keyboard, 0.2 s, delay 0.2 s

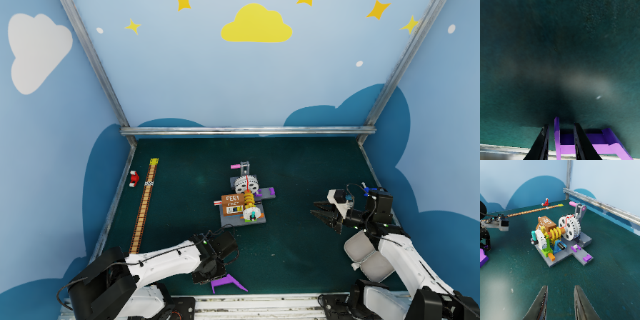R 263 721 378, -86 28 43, 45 0 89, 29. L -84 888 211, 3 100 0, 96 -3 27, 25. Camera 906, 1 78 63, 100 -2 0

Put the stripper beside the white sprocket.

L> w1 x3
